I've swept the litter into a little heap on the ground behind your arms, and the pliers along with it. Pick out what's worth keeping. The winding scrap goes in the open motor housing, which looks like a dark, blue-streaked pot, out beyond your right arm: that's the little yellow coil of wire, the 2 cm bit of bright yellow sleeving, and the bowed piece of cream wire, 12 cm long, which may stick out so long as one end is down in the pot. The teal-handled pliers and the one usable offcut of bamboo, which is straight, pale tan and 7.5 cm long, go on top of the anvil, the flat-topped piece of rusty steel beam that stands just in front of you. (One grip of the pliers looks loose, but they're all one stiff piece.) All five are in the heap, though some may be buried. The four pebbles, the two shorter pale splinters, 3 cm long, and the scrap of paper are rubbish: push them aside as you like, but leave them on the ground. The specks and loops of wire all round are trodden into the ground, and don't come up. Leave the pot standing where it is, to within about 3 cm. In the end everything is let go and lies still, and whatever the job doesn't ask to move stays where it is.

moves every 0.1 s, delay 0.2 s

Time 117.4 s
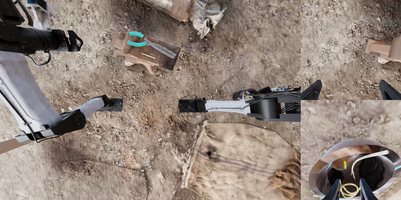C592 R672661248509600500539496408033 L418607306503589546600496501094

R498518502501501503490
R498516502501501503490
R497515502501500504490
R497515502501500504490
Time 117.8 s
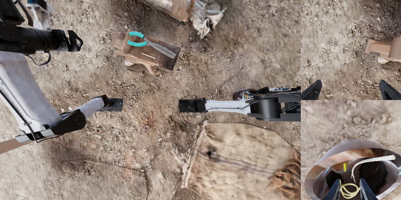C592 R672663248509600500539496408033 L418607306503589546600496501094

R497515502501501504490
R497513502501501503514
R498508502501500502510
R499503502501500501509
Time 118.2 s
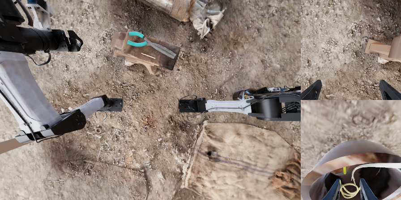C592 R672666248506600499539497408034 L418607306503589546600496501094

hold
hold
hold
hold
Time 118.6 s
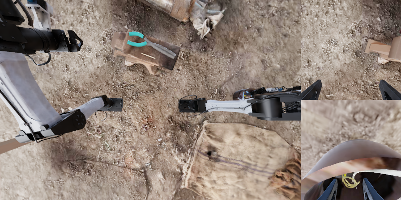C592 R671667248506600499539497408043 L418607306503589546600496501094

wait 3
R500492500
R500485500
R500471500
R499459499
R495448498500500500512
R489442497500500500512
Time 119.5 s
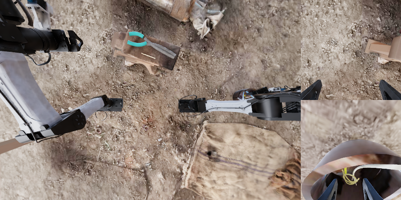C592 R673662248506600500539498408043 L418607306503589546600496501094

R483441494500501501519
R479440492500501501513
R481457492500500501507
R483473494
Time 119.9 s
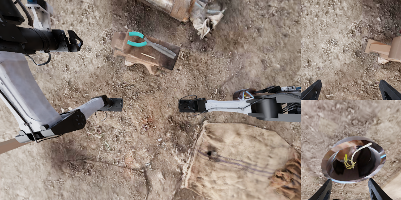C592 R673647248507600500538498408067 L418607306503589546600496501094

R486486497
R491489498
R494489498
R495489499
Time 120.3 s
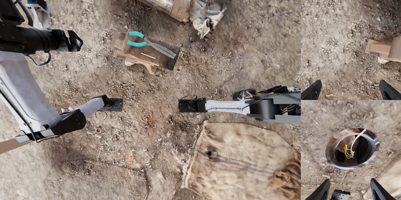C592 R670643247505600500538498407067 L418607306503589546600496501094

R496490499
R498491499
R500495499
hold
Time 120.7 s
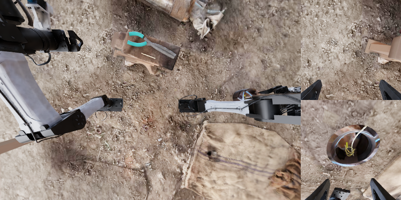C592 R669641246505600500539498408067 L418607306503589546600496501094

hold
hold
hold
hold
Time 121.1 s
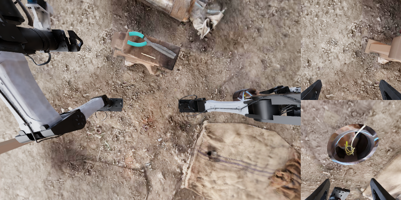C592 R668640246506600500539498408067 L418607306503589546600496501094

hold
hold
hold
hold
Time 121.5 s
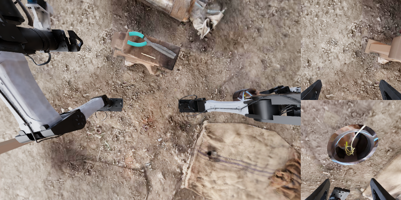C592 R668640246506600500539498408067 L418607306503589546600496501094

hold
hold
hold
hold
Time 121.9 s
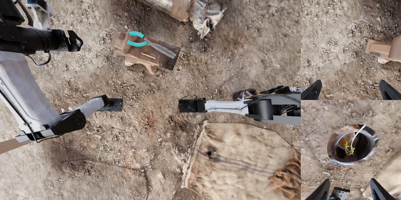C592 R668640246506600500539498408067 L418607306503589546600496501094

hold
hold
hold
hold
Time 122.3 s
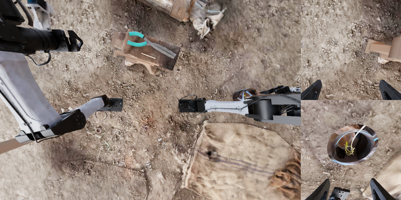C592 R668640246506600500539498408067 L418607306503589546600496501094

done
